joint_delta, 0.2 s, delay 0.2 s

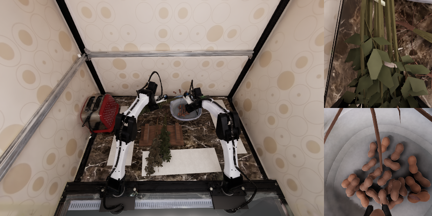R joints 15 133 111 -39 -10 -14, 542 -143 76, 42 29 -86, 50 -86 -4, 11. L joints -22 135 128 -55 0 55, 540 118 132, 43 -14 -89, -88 -30 -38, 71. Camera -127 67 896, 64 -1 -77, -1 -100 0

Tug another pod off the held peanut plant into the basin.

R500514496500505497499 L498500492499509510460
